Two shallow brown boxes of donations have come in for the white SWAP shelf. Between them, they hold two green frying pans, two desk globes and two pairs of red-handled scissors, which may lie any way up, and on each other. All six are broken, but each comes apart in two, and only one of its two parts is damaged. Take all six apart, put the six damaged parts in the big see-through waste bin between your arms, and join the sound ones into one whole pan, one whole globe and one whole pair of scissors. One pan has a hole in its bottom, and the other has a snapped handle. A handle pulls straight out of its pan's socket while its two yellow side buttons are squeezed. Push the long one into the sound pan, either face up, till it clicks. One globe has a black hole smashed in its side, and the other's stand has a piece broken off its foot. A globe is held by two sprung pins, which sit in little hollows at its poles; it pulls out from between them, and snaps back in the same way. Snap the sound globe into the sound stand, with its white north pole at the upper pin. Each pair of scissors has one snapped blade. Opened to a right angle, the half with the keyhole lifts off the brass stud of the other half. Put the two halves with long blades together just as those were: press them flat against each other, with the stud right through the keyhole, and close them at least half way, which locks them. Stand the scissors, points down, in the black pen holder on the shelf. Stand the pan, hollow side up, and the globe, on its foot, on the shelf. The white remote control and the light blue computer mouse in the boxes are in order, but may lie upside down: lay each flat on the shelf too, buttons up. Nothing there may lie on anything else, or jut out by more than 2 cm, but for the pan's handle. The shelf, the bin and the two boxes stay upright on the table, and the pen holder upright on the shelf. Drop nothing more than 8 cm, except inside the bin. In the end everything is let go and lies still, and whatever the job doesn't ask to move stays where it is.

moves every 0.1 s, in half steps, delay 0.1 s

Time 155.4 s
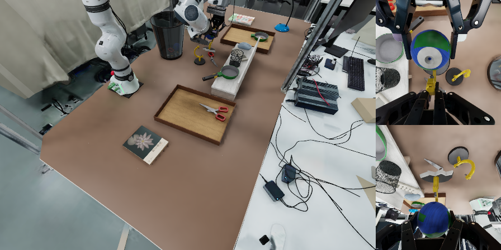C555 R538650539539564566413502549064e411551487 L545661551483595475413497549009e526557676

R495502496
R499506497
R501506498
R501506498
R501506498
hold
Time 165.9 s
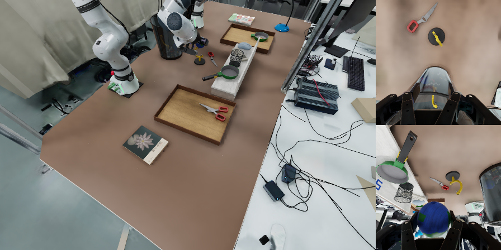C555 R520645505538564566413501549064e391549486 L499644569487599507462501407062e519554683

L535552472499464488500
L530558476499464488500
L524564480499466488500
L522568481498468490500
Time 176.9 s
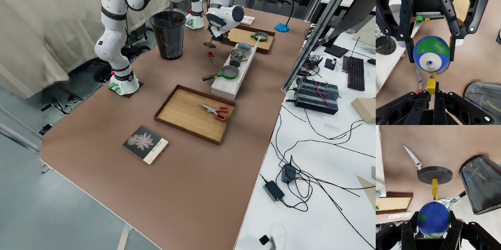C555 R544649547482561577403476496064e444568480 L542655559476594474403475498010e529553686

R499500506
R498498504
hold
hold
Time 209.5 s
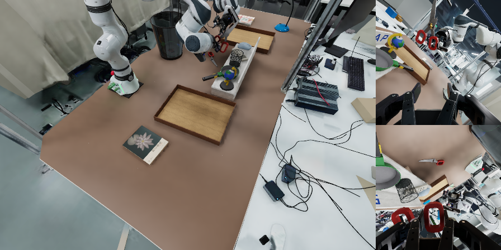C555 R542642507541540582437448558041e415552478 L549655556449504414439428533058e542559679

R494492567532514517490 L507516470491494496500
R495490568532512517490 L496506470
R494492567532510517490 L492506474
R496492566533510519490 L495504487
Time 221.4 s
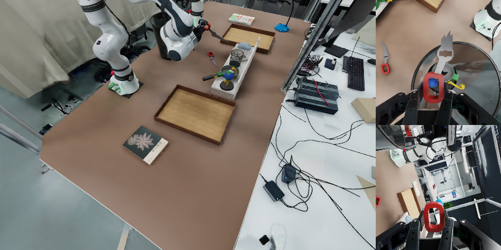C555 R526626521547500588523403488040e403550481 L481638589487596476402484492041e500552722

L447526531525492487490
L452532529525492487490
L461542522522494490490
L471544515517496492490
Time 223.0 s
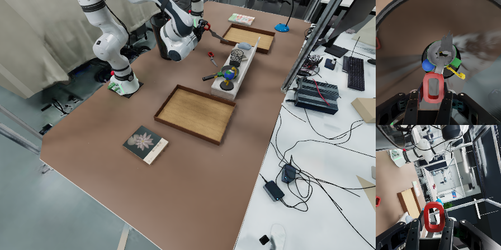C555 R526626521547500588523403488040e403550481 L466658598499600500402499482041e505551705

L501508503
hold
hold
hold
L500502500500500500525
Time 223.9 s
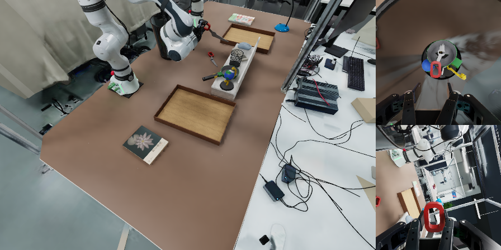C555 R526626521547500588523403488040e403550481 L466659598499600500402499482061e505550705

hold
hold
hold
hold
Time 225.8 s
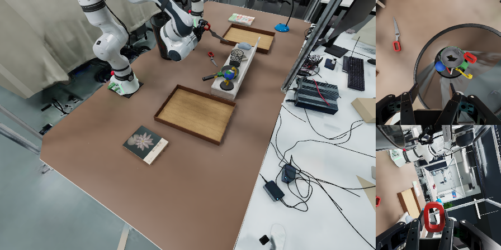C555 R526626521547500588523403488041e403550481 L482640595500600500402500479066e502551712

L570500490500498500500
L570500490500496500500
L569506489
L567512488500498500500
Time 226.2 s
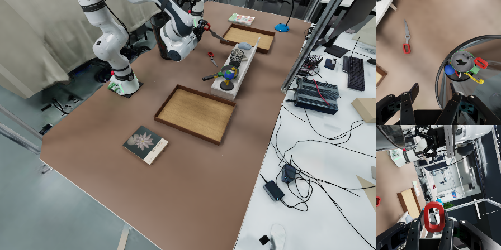C555 R526626521547500588523403488041e403550481 L498639593500600501403500476066e504550711

L563524487500496500500
L560528488
L555538490500498500500
L552544491500496500500
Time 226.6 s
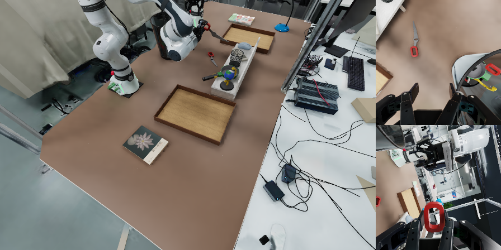C555 R526626521547500588523403488041e403550481 L511645591500600501404500473066e507550708

L546552490
L542556490497498501500
L539558491497498501500
L540560494500496500500
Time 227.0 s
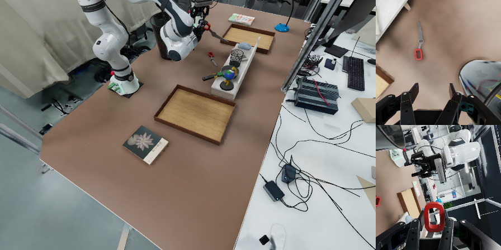C555 R526626521547500588523403488041e403550481 L521656589499600501404500471066e512550702

L538558493
L537558491500496500500
L537558491
L539560491498496499500
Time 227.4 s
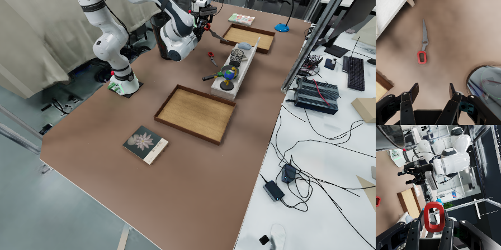C555 R526626521547500588523403488041e403550481 L529668588499600501405500468066e519550696

L539560491
L541558492500496500500
L539558491
L539558491501496498500
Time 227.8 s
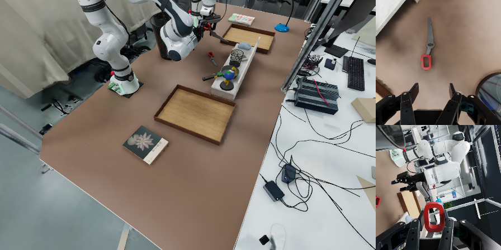C555 R526626521547500588523403488041e403550481 L536681587499600501406499466066e528553689

L537556491
L535550492
L521528492
L516524494498498499500
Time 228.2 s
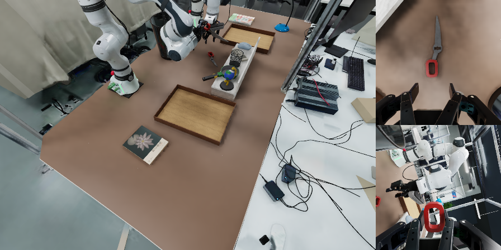C555 R526626521547500588523403488041e403550481 L543692586499600501407500464066e537556682

L513522495
L515526496
L512524497500498500500
L506516496
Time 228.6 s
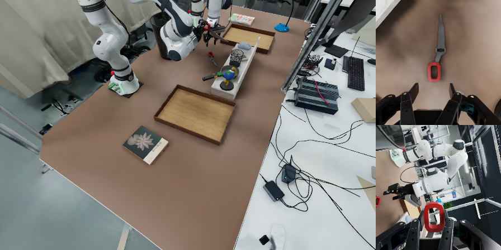C555 R526626521547500588523403488041e403550481 L546697585500600501407500464066e540558679

L503514497
L505512498
L508512497
L503510497
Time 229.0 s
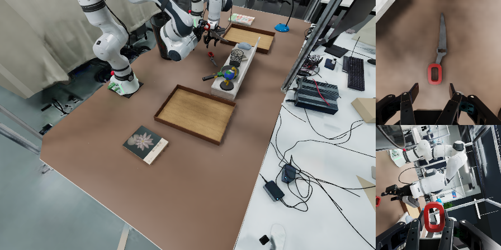C555 R526626521547500588523403488041e403550481 L546700585500600501407500463066e542560677

L502514496
L502510496
L503504497
hold
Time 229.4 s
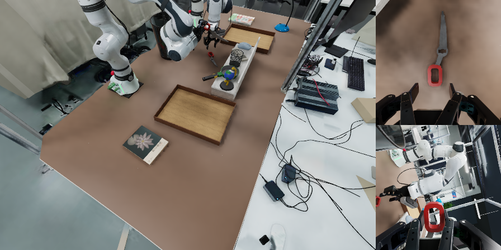C555 R526626521547500588523403488041e403550481 L547703585500600501407500463066e543561675

L503498499
L503498499
L503498499
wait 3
L501516498500498500487
L502534496499498502487
L500546496499500502490
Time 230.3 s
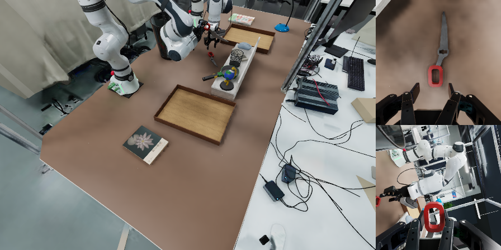C555 R526626521547500588523403488041e403550481 L547704585500600501407500462058e543562674

L502540495
L502522496
L500516496
L499518497
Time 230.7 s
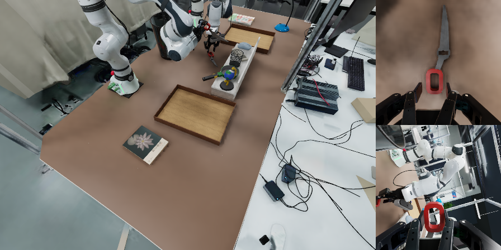C555 R526626521547500588523403488041e403550481 L547711585500600501407500463053e546565670

L499520497
L499516497
L501512498
L501514498
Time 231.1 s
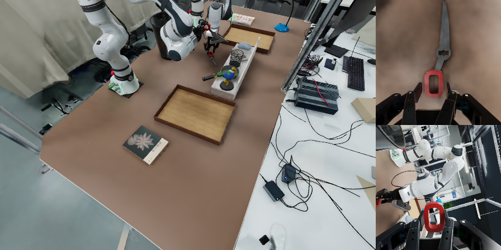C555 R526626521547500588523403488041e403550481 L547714585500600501407500463053e547567669

L499518497
L499512497
L499504497
L501500498
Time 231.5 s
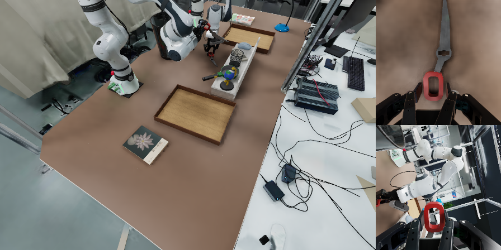C555 R526626521547500588523403488041e403550481 L547717585500600501407500463053e548568667

hold
hold
L500500500500500500460
L500500500500500500460
L500500500500500500460
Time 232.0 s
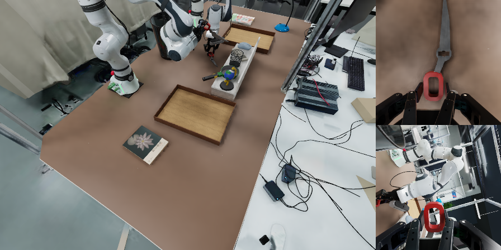C555 R526626521547500588523403488041e403550481 L547717584500600501407500462045e548568667

L500500500500500500460
L500500500500500500460
L500500500500500500460
hold
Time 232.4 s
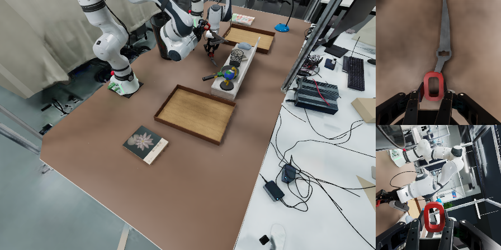C555 R526626521547500588523403488041e403550481 L547717584500600501407500463041e548567668

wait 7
R504506506492502488490 L501476498499496502490
R507514510487504476490 L501454498499494502490
R509522515483504470490 L501428498494484508490
R509524515482504468490 L496424498492474514490
R507516508490504482490 L497456501493484510490
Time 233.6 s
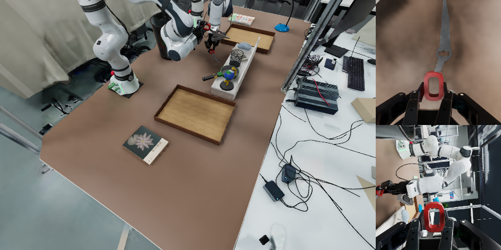C555 R526628523549501587508400497040e403550481 L547709583498600499410498456041e546564672

R507514510490504482490 L498470499493482510490
R508516512485504471490 L491470491491472516490
R509522515480504467490 L500458491487466518490
R510526516482504468490 L502458496490468517490
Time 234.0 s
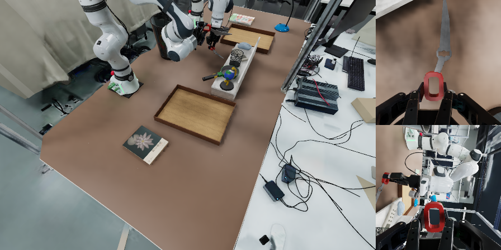C555 R528632525552501586487401509040e405550481 L547699582488599490422485439041e544560678

R511522514481504469490 L494464493491468520490
R511522514481506469490 L495464491493468521490
R511524514479506469490 L501462494493470521490
R509522515480504467490 L496462494493470521490
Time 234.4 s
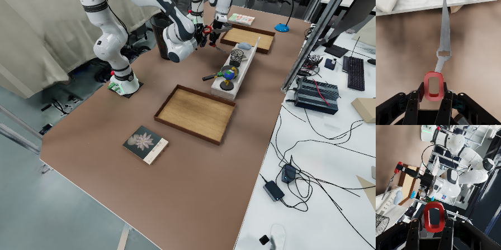C555 R530636528555501584465409524040e409551481 L548691580479596481442472423041e542557684

R509524515479504469490 L496462494494470524490
R511524514479506469490 L496462494494470524490
R511522514479506469490 L499462493496470524490
R510522516478504470490 L498460490496470524490
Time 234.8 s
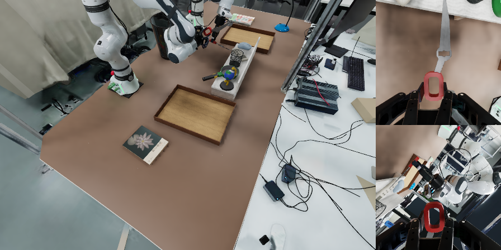C555 R531640530557501582449423537040e411551482 L547685579470591472464462415041e540555687

R511524514478504470490 L498462490497472527490
R513522515478504470490 L498460490497472527490
R510524516478506470490 L499462493498472528490
R511524514478506470490 L498460490499472526490
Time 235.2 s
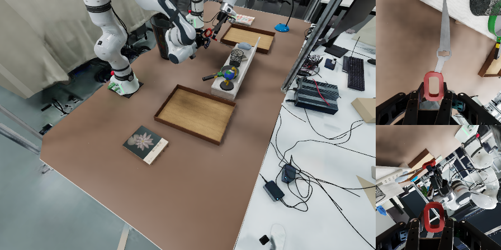C555 R533644534560501580433446551040e415552482 L548677577460583462495456410041e537553690

R510522516476504470490 L498460490500474529490
R510522516476504470490 L498460490500474529490
R511522514478506470490 L500462491502474529490
R510522516478506470490 L500462491502476529490
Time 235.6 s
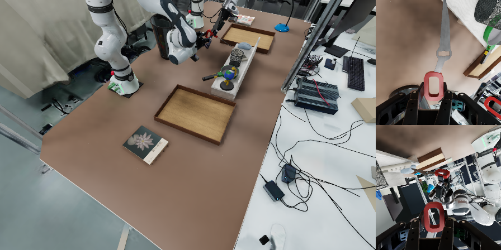C555 R535648536562501578426468559040e419553482 L547670575452576455518458411041e535552692

R511524514476504471490 L498460490501478531490
R511524514476504471490 L502460490501476531490
R511522514476504471490 L500460491503478532490
R510522516476506471490 L498460490505480533490
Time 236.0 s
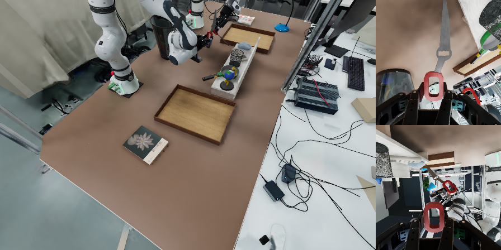C555 R536653539565501576424499565040e423555482 L547662573445564447545469416041e534552693

R511522514475506473490 L502460490505480533490
R511522514475504473490 L503462488505480533490
R510522516475504473490 L500462485507482534490
R511524514476506471490 L501462483506484536490
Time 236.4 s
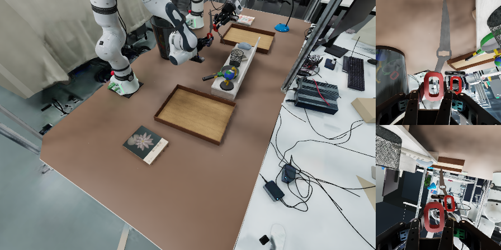C555 R538657542568501573429527565040e427557483 L547654571439553441562487423041e535552694

R510524516475506473490 L504464482506486536490
R510522516475504473490 L504468482506486536490
R511520514475504473490 L503466479508486535490
R511524514475504473490 L502466477508486536490
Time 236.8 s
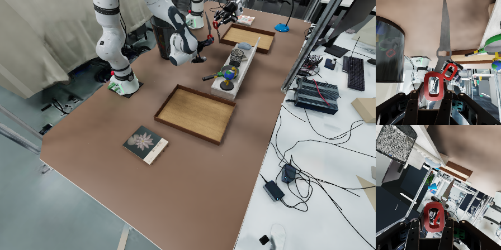C555 R540661545570501571439552560040e431559484 L548648568433540437571509430041e540553693

R509522513476504476490 L503468475508488536490
R510518511479504479490 L505470474508488536490
R506510505490504489490 L506470472508490536490
R503506503 L506470472508490536490
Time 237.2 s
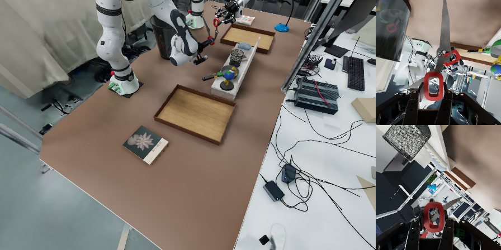C555 R541665547572501569450570551040e434561485 L548642563430526433571533438041e545555692

L507472470508492536490
L507472470509492537490
L503472469509496537490
L501474470507496534490
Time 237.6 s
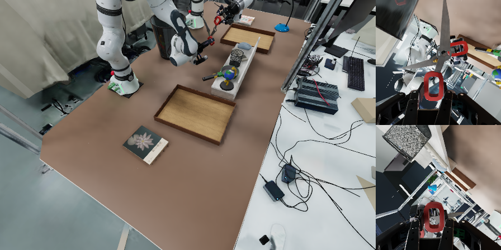C555 R541665547573501569451570551040e435561485 L549636558429512431562556445041e552558691

L501482478504498521490
L497488483501498512490
L492488483502498510490
L492490479502498510490
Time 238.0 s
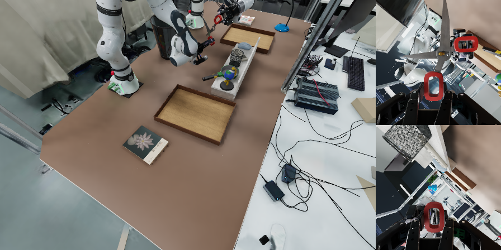C555 R542665547573501569451570551040e435561485 L548633554428504431554567448041e556560689

L494496484501498507490
L496496485
L493496486
L491496485
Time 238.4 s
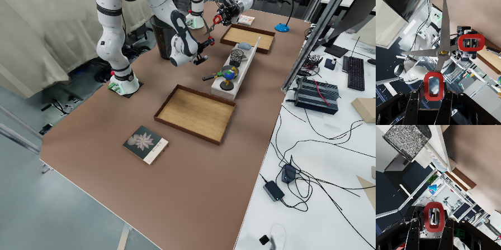C555 R542665547573501569451570551040e435561485 L547633552428502430551569449041e556561688

L492496488499500502490
L497498492
L502498495
hold
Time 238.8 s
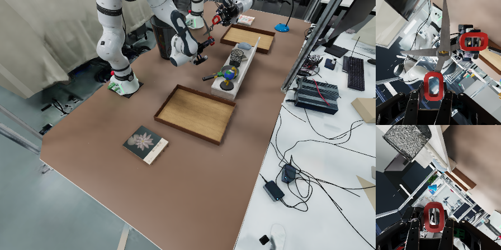C555 R542665547573501569451570551040e435561485 L545632550428502431550570449041e557561687

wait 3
L495502496502498501490
L490504493
L490504493503500499490
L492502494
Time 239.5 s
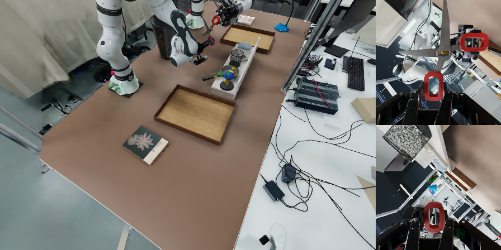C555 R542665547573501569451570551040e435561485 L544633549428502430551570450041e557561687

L492502494503500499490
L491504496
L495502498
hold
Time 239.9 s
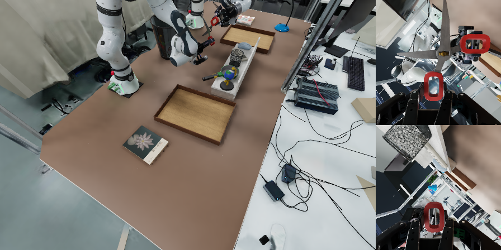C555 R542665547573501569451570551040e435561485 L543633548428504431551571451041e556561686

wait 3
L497498497
L492498494500502500490
L489500491
L490500489
L493502490
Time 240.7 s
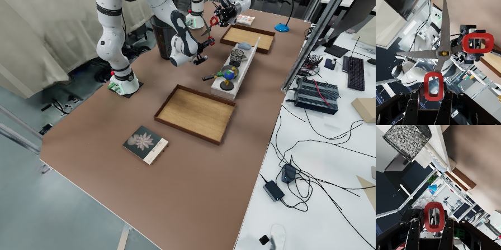C555 R542665547573501569451570551040e435561485 L542633547428503431551571450041e556561686

L491500491
L490500489
L490500489
L493500492
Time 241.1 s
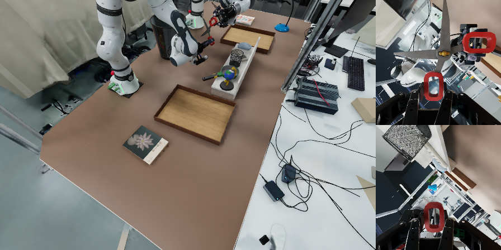C555 R542665547573500569451571551040e435561485 L540633546428504431551571451041e556562685

L494500495
L495500496
L495500496
L495500496
L495500496
L497500497
hold
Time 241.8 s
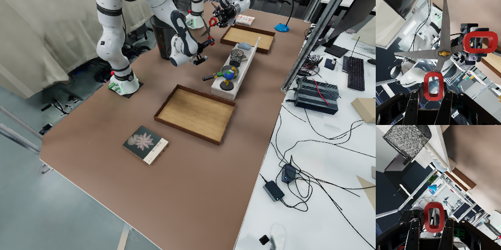C555 R542665547573501569451570551040e435561485 L540633545428504431551571450041e556562684

hold
hold
R504496495494500495490 L503504497506500505490
R506492492486500487490 L508506493514500513490
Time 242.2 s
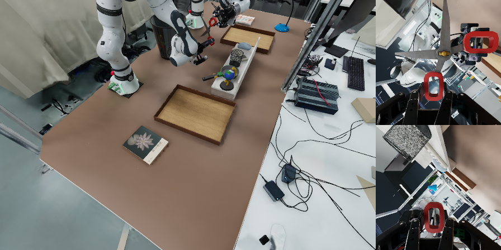C555 R542665547573501569451571551040e435561485 L540633545428504431551571450041e556562684

R507492490486500487490 L508506493514500513490
R504492491488500488490 L505508494513500510490
R506492492484500486490 L507510494515500511490
R503494493489500491490 L504506495511502509490
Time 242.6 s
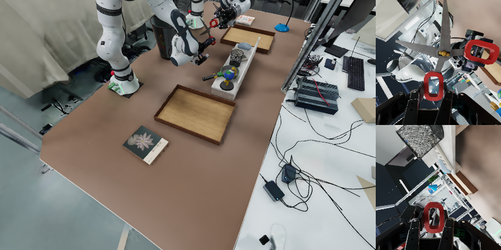C555 R543664546573500568459580543040e435561485 L541635543428504431544580459041e558564683

R502498496 L503502499505502504490
hold
L498500504
L498500504
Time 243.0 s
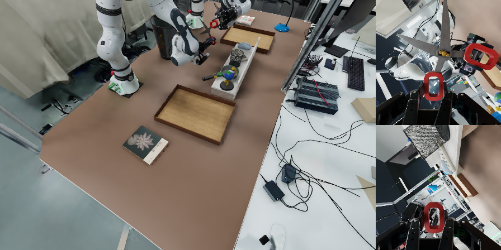C555 R544663545573501568461583541040e434561485 L542635543428504431541583462041e559565682

L498500504
hold
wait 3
R502494495491502491490 L505506498509500509490
R508488488482502481490 L510512493518500519490
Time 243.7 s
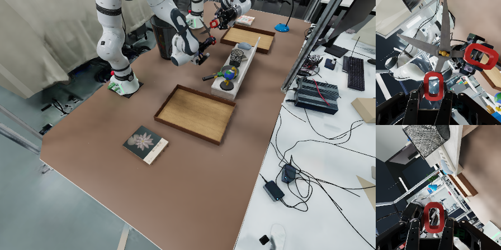C555 R544663545573501568462584540040e434561485 L542635543428504431540584463041e559565682

R507486485480502480490 L513514491520500520490
R507488485483502484490 L510514492517502516490
R505488489484502486490 L510512493516502514490
R502492490489502491490 L507508494511500509490
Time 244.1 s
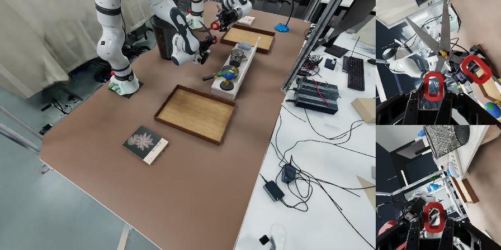C555 R545661544573499568475592528040e433560485 L543638541427504432528593475041e562567681

R502492490489502491490 L506510496510500511490
R501490492486502487490 L508512497514500513490
R502490490487502490490 L509510495512500512490
R500496491495502496490 L506504496505500504490
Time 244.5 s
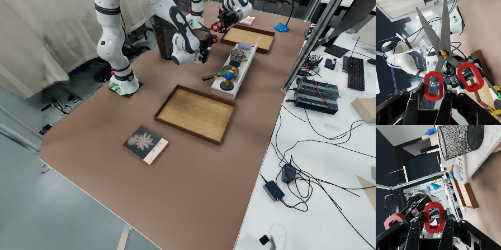C555 R546659543574499567483597520040e432559485 L544640540427503432520597484041e563568680

R498500495 L504502500
R497502497
L504502502
L504502502
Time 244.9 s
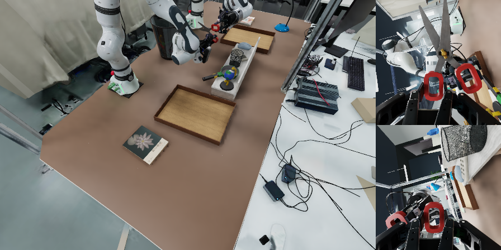C555 R546658542574499567484597519040e431559485 L544640540427503432519597485041e564569679

L504502502
L504502502
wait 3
L502502501500500500514
L502502501500500500509
